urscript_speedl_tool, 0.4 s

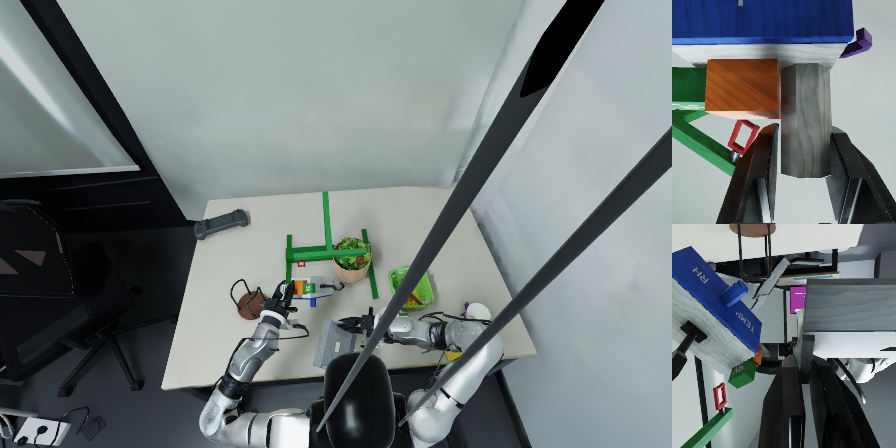R 7 801 300, -93 30 19, -21 -2 -98, 5. L -141 762 395, 26 4 97, -88 43 22, 24. Camera 1023, -1 78 62, 100 1 0

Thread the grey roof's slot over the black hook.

speedl(in_tool([-0.052, -0.061, -0.047, -0.16, -0.15, -0.11]), a=5) # right
rq_move(255) # right
speedl(in_tool([0.000, 0.000, 0.000, 0.00, 0.00, 0.00]), a=5) # left
rq_move(255) # left
